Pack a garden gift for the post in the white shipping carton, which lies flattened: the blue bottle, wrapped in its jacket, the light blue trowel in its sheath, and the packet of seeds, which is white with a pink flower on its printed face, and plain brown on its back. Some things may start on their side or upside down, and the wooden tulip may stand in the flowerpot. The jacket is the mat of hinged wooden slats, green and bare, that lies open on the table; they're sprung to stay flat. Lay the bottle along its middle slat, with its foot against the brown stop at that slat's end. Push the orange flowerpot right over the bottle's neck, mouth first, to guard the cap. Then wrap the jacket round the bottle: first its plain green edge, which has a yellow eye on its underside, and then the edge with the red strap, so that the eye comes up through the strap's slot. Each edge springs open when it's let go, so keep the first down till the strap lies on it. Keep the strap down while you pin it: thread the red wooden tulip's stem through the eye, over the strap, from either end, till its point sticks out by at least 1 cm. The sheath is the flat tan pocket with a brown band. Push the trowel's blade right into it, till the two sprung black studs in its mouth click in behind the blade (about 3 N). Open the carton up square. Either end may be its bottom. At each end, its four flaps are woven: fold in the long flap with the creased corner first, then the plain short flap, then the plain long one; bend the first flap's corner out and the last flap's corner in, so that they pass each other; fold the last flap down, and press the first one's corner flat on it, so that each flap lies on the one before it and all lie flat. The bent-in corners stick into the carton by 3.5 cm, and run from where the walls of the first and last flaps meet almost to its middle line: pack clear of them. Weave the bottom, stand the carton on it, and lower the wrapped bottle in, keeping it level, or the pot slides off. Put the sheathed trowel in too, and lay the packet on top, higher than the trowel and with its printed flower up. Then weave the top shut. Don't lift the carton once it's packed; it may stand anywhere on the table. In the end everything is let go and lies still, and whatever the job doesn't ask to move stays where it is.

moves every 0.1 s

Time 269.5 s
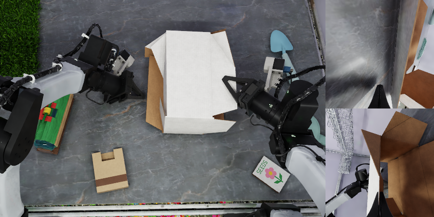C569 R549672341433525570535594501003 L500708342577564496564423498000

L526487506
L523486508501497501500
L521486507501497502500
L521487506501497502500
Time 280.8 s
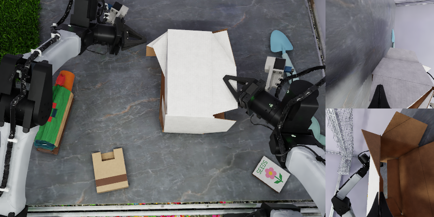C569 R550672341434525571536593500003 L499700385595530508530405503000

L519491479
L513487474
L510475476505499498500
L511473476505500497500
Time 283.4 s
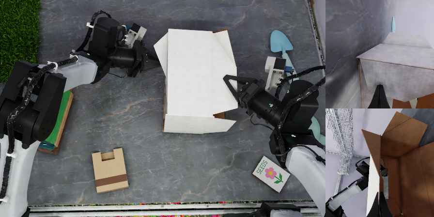C569 R550672341434525571536593500003 L513701367595530508530405504000

R498500499 L501495498
R498500499 L501495498
R498500499 L501495498
R498500499 L501495498
R498500499 L500495498
R498500499 L500496498
R498500499 L500496498
R497500499 L500496498
R497500499 L500497498
R497500499 L500497498
R498500499 L500498499
R498500499
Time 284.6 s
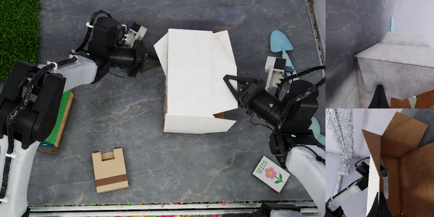C569 R550672341434525571536593500003 L513700367595529507529404503000

R497500499
R497500499
R497500499 L486494497
R497500499 L472490494499501500500
R497500499 L465488494
R497500499 L459472503500499500500
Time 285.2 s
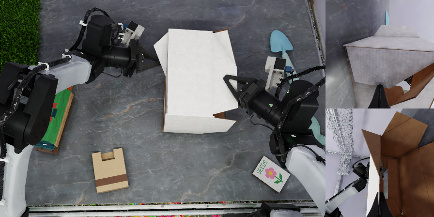C569 R550672341434525571536593500003 L510693364596526504526403500000

R497500499 L457461509500498501500
R497500499 L462452506499498502500
R498500499 L469445503499498503500
R497500499 L494471503497498504500
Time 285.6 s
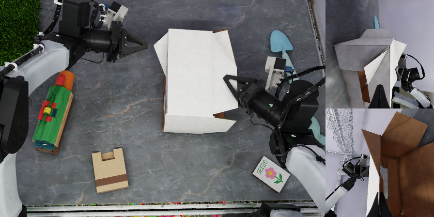C569 R550672341434525571536593500003 L501677365597524506525403496000

R497500499 L514501505495497505500
R497500499 L516525507492495506500
R497500499 L518536507490495506500
R497500499 L514537512492494506500
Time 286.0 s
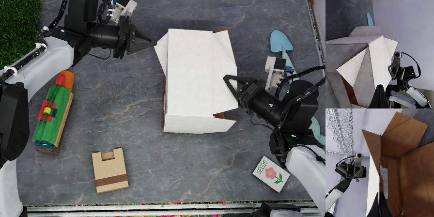C569 R550672341434525571536593500003 L507669363597524504524403494000

R497500499 L508545521493493506500
R497500499 L506550527494492505500
R497500499 L507552529495493505500
R497500499 L508552528496493505500
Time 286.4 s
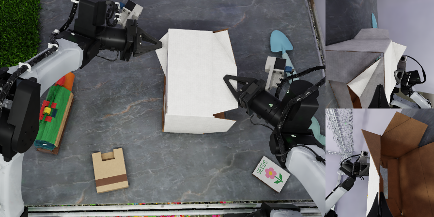C569 R550672341434525571536593500003 L510677366597525504525403497000

R497500499 L507539517496494504500
R497500499 L505527506497494504500
R497500499 L506524507497494504500
R497500499 L506528510496494504500
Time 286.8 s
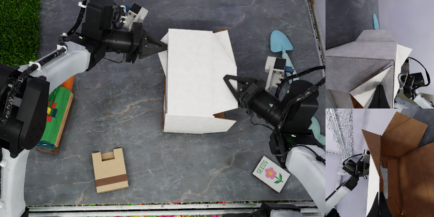C569 R550672341434525571536593500003 L513680367597525504525403496000

R497500499 L507529513496493505500
R497500498 L509529513496494505500
R497500498 L511530512496494505500
R496500497500497500498 L513529510496495504500
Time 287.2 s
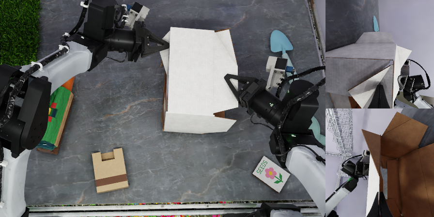C569 R551672342436525572536593500003 L515680368597525506525403497000

R495500496500496500498 L511530509496496504500
R494500496500495500498 L508529505495497504500
R493500495500495500498 L504528502494498504500
R493500495500494501498 L503527501494498505500
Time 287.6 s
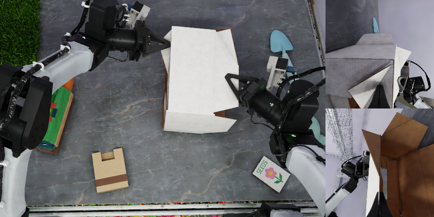C569 R551672342437525573536593499003 L515680369597525507525403497000

R493500495500495501498 L503528501494498505500
R493500495500494501498 L503528501494498505500
R493500495500494501498 L503528501494498505500
R493500495500494500498 L503528501494498505500
R493500495500494500498 L503527501494498505500
R493500495500494501498 L503527501494498504500
R493500495500494501498 L503526501495498504500
R493500495500494501498 L502526501495498504500
R493500495500494501498 L502526501495498504500
R493500495500494501498 L502526501495498504500
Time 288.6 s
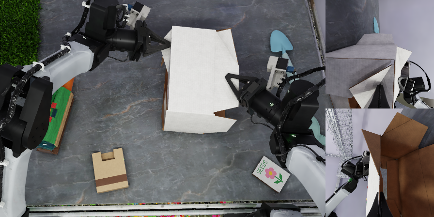C569 R551672342437525573536593499003 L516680369597525507525403497000

R493500495500494500498 L502525501495498504500
R493500495500494500498 L502525501495498504500
R493500495500494501498 L502524501495499504500
R493500494500494501498 L501523501495498504500
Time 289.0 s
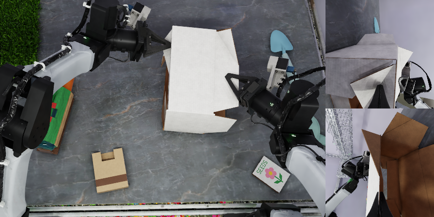C569 R551672343437525573537593499003 L516680369597525507525403498000

R492500494500494501498 L501523500495498504500
R493501494500494500498 L500523500495498504500
R492501494500494500498 L500523500495498504500
R492500494500494501498 L500523500495498504500
R492500494500494501498 L500523500495498504500
R492500494500494501498 L500523500495499504500
R492500494500494501498 L500522499495499503500
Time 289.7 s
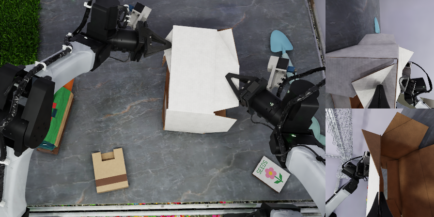C569 R551672343438525574537593499003 L516681369596525507526403498000

R492501494500493501498 L500520499495499503500
R492501494500493501498 L499519498495499503500
R492501494500493501498 L499519498495499503500
R492500494500493500498 L499519498495499503500
R492501494500493500498 L499519498495499503500
R492501494500493501498 L499519498495499503500
R492501494500493501498 L499519498495499503500
R492501494500493500498 L499519498495499503500
R492501494500493500498 L499519498495499503500
R492501494500493501498 L499519498495499503500
R492501494500493501498 L492511497496500502500
R492500494500493500498 L486504495497501501500
R492500494500493500498 L483493499499501502500
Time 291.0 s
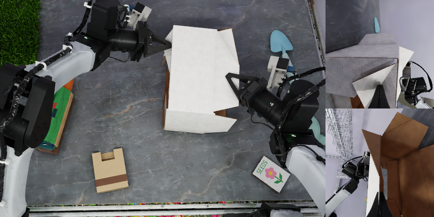C569 R551672343438525574537593499003 L516682369596526506526403497000

R492501494500493501498 L480482503502501502500
R492501494500493501498 L477484506503500509500
R492501494500493500498 L475484509505500513500
R492501494500494500498 L476484510506499513500
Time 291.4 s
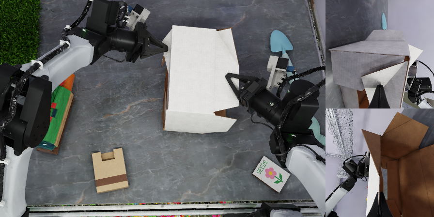C569 R551672343437525574537593500003 L514683368594534503534406500000

R492501494499494501498 L474489509506499513500
R493501494499494501498 L473495508504499513500
R493501494499494501498 L473495510504499512500
R493501494499494501498 L474494511504498510500
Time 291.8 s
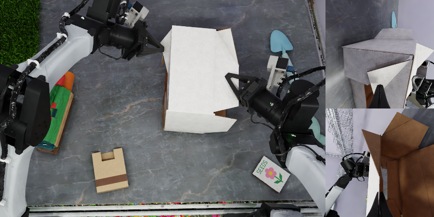C569 R551672343437525573537593500003 L511684367588548502548412497000

R493501494499494501498 L475494511504498508500
R493501494499494501498 L481490509504498504500
R493501494499495501498 L486485509505499500500
R493501494499495501498 L489481509505499498500
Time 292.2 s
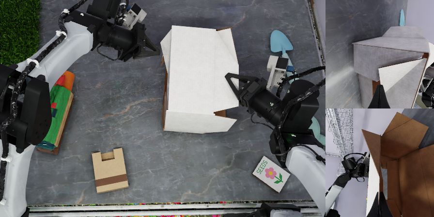C569 R551672343437525573537593500003 L509687366584554501554416498000

R493501494499495501498 L490480511505498497500
R493501494499495501498 L490479511506498497500
R493501494499495501498 L490479512506498497500
R493501494499495501498 L489479512506498497500
R493501494499495501498 L489478513506498497500
R493501494499495501498 L490478512506498497500
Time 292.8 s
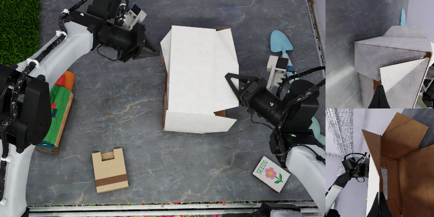C569 R551672343437525573537593500003 L509687366584555500555416498000

R493501494499495501498 L490478512506498496500
R493501494499495501498 L490478513506498496500
R493501494499495501498 L490478513506498496500
R493501494499495501498 L490478513506498496500
R493501494499495501498 L490478513506498496500
R493502494499495501498 L490478513506498496500
R493501494499495501498 L491478512506498496500
R493501494499495501498 L500500500500500500500
R493501494499495501498 L500500500
R493501494499495501498 L499499501
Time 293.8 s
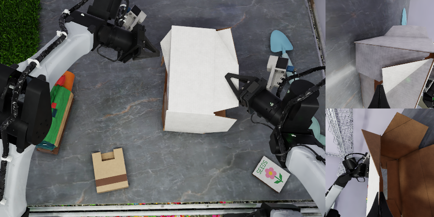C569 R551672343437525573537593500003 L509688366583555500555417499000

R493501494499495501498 L497497503
R493502494499495501498 L496493504
R493501494499495501498 L496492505
R493501494499495501498 L496492505
R493501494499495501498 L496492505
R493502494499495501498 L496491505
R493501494499495501498 L496492505
R493501494499495501498 L496492505
R493502494499495501498 L496491505
R493501494499495501498 L496492505
R493501494499495501498 L496491505
R493502494499495501498 L496492505
R493501494499495501498 L496491505
R493502494499495501498 L496492505
R493502494499495501498 L496492505
R493502494499495501498 L496491505
R493501494499495501498 L496492505
R493502494499495501498 L496491505
R493502494499495501498 L494489514504498495500
R493502494499495501498 L492487522505498493500
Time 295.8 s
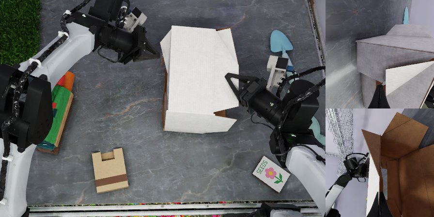C569 R551672343436525573537593500003 L509689365583556499556417500000

R493501494499495501498 L492486522505498492500
R493501494499495501498 L492482523505498491500
R493502494499495501498 L490477523506498490500
R493502494499495501498 L491475522506498490500
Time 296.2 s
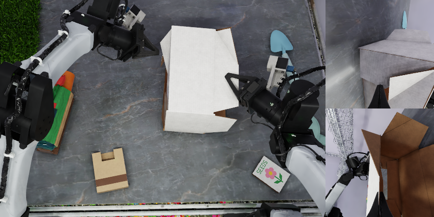C569 R551672343436525573537593500003 L508690369584554501554416499000

R493502494499495501498 L492475521506498490500
R493502494499495501498 L492477519505499491500
R493502494499495501498 L492478518505499491500
R493501494499495501498 L492478518505499491500
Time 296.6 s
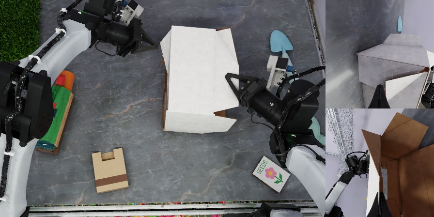C569 R551672343436525573537593500003 L507689373587550503550413497000

R493502494499495501498 L492479512504499494500
R493502494499495501498 L494480507503499496500
R493501494499495501498 L495481505503499496500
R493501494499495501498 L495482505503499496500
R493501494499495501498 L494482505503499496500
R493502494499495501498 L494482505503499496500
R493502494499495501498 L494482505503499496500
R493502494499495501498 L494482505503499496500
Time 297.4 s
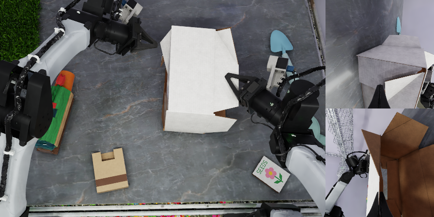C569 R551672343436525573537593500003 L507688373587549504549413497000

R493502494499495501498 L494482505503499496500
R493501494499495501498 L495482504503499497500
R493502494499495501498 L495483503503500497500
R493501494499495501498 L497483502503500498500
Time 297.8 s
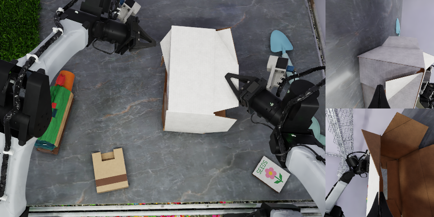C569 R551672343436525573537593500003 L506688374588548504548412497000

R493501494499495501498 L499483501503500498500
R493501494499495501498 L500483501503500498500
R493501494499495501498 L499484501503500498500
R493502494499495501498 L499484500503500498500
R493501494499495501498 L499484500503500498500
R493502494499495501498 L499484500502500498500
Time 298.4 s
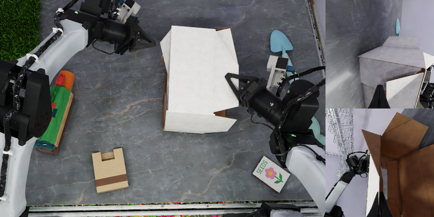C569 R551672343436525573537593500003 L506688374588548504548412497000

R493502494499495501498 L499482501503500498500
R493502494499495501498 L500482501503501498500
R493502494499495501498 L500482501503501498500
R493501494499495501498 L500482501503501498500
R493501494499495501498 L499482501503500498500
R493502494499495501498 L499482501503500498500
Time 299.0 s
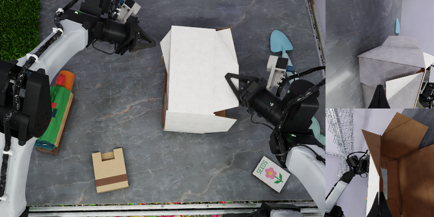C569 R551672343436525573537593500003 L506688374588547504548412497000

R493502494499495501498 L499483501503500499500
R493502494499495501498 L499483501503500499500
R493501494499495501498 L499483501503500499500
R493502494499495501498 L499483501503500499500
R493502494499495501498 L499483502503500499500
R493502494499495501498 L499484502503500499500
R493502494499495501498 L499488502
R493502494499495501498 L499494501
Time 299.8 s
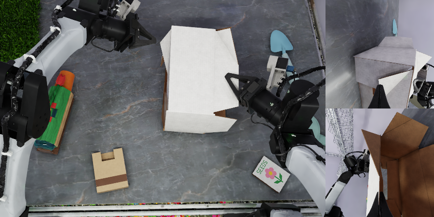C569 R551672343436525573537593500003 L506685374588547505547412496000

R493502494499495501498 L499497500
R493502494499495501498 L500497500
R493502494499495501498 L500497500
R493501494499495501498 L499497500
R493502494499495501498 L500497500
R493502494499495501498 L500497500
R493502494499495501498 L500497500
R493502494499495501498 L500497500
R493502494499495501498 L500497500
R493502494499495501498 L499497500
R493502494499495501498 L500497500
R493502494499495501498 L499497500
R494502494499495501498 L499497500
R493502494499495501498 L500497500
R493502494499495501498 L500497500
R493502494499495501498 L500497500
R493501494499495501498 L500497500
R493502494499495501498 L499497500
R493502494499495501498 L499497500
R493502494499495501498 L500498500
R493502494499495501498
R493502494499495501498
R493502494499495501498
R493502494499495501498
R493502494499495501498
R493502494499495501498
R493502494499495501498
R494502494499495501498
R493502494499495501498
R493502494499495501498
R493502494499495501498
R493502494499495501498
R493502494499495501498
R493502494499495501498
R493502494499495501498
R493502494499495501498 L502505499500501501500
R493502494499495501498 L503509498499501502500
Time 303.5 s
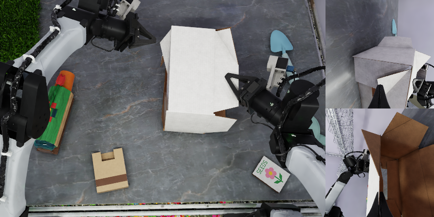C569 R551672343436525573536593500003 L506684374588546505547412495000

R493502494499495501498 L504512497498501503500
R493502494499495501498 L505516496497501503500
R493502494499495501498 L505519496497501503500
R494502494499495501498 L502515498497500502500
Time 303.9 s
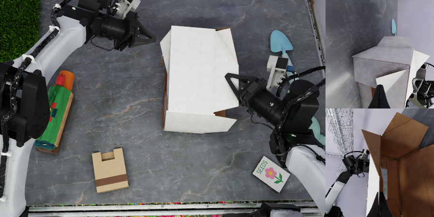C569 R551672343436525573536593500003 L506683374588547505547412494000

R494502494499495501498 L501510498497500501500
R493502494499495501498 L501510498
R493502494499495501498 L501510498
R493502494499495501498 L502510497
R493502494499495501498 L503510497
R493502494499495501498 L503510497
R493502494499495501498 L503510497
R493502494499495501498 L503510497
R494502494499495501498 L503510497
R493502494499495501498 L502510498
R493502494499495501498 L501510499
R493502494499495501498 L501509499
R493502494499495501498 L501509499
R493502494499495501498 L501509499
R494502494499495501498 L501509499
R494502494499495501498 L501509499
R494502494499495501498 L501509499
R493502494499495501498 L501509499
R493502494499495501498 L501509500
R494502494499495501498 L501509500
R494502494499495501498 L501508500
R493502494499495501498 L501508500
R493502494499495501498 L501508500
R493502494499495501498 L501508500
R493502494499495501498 L501508500
R494502494499495501498 L501508500
R493502494499495501498 L501508500
R493502494499495501498 L501508500
R493502494499495501498 L501507500
